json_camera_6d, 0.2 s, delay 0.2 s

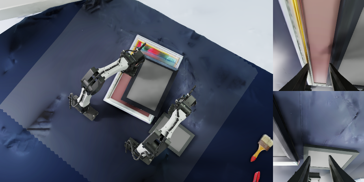R 244 140 1383, 0 18 98, 89 45 -8, 44. L -57 -127 1452, -6 18 98, 89 45 -3, 52. Camera 1474, 0 -16 -99
{"right": {"position": [0.244, 0.140, 1.383], "rotation": [0.458, -0.874, 0.165, 0.889, 0.450, -0.081], "gripper": 0.044}, "left": {"position": [-0.057, -0.127, 1.452], "rotation": [0.444, -0.877, 0.185, 0.894, 0.447, -0.027], "gripper": 0.052}}

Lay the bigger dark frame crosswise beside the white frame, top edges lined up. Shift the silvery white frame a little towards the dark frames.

{"right": {"position": [0.221, 0.070, 1.389], "rotation": [0.473, -0.868, 0.149, 0.881, 0.468, -0.069], "gripper": 0.044}, "left": {"position": [-0.068, -0.147, 1.442], "rotation": [0.445, -0.883, 0.149, 0.895, 0.440, -0.068], "gripper": 0.053}}
